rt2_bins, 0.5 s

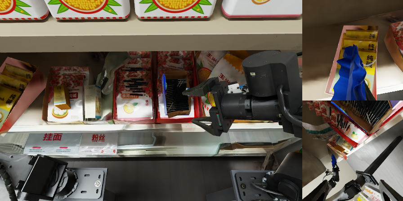R 168 -52 208, 33 72 -61, -59 -35 -73, 80. L 201 619 155, 88 -5 -48, -12 -99 -12, 26. Camera -58 46 595, 53 1 -85, 1 -100 -1

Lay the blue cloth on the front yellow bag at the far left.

0 128 128 128 128 128 128 36 132 134 114 126 127 130 194
